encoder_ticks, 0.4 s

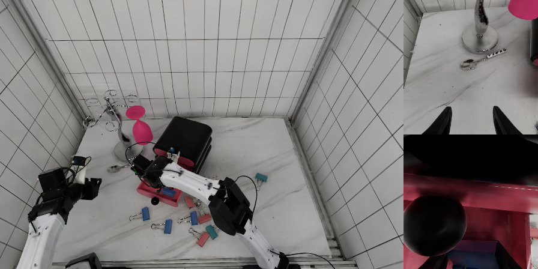R joints 57 132 118 -67 34 70, 343 51 105, 54 -18 -82, -29 -96 2, 52. L joints 18 56 38 -26 18 16, 294 350 156, 75 -7 -66, -9 -100 1, 51. Camera -115 -57 901, 65 -1 -76, -1 -100 0
2694,3545,3396,1285,2437,2850,52,2257,2683,2485,1751,2248,2226,51

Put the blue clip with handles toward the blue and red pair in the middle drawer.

2691,3533,3384,1295,2435,2839,65,2257,2683,2485,1751,2248,2226,52
